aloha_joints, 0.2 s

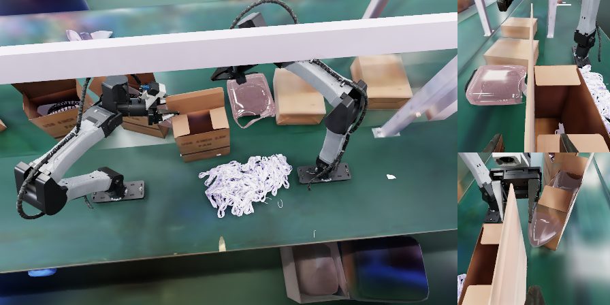R joints 43 101 109 -51 -44 -34, 244 -6 349, -10 86 -49, 99 12 1, 0. L joints -32 60 46 -13 49 22, 195 132 280, 11 -95 -30, -99 -11 -2, 47. Camera -306 -7 1048, 39 -3 -92, -9 -100 -1
[-0.554, 1.048, 0.809, -0.221, 0.847, 0.376, 0.51, 0.757, 1.768, 1.895, -0.884, -0.771, -0.585, 0.00]

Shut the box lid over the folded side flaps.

[-0.555, 1.048, 0.809, -0.221, 0.846, 0.375, 0.47, 0.757, 1.768, 1.895, -0.883, -0.770, -0.585, 0.00]
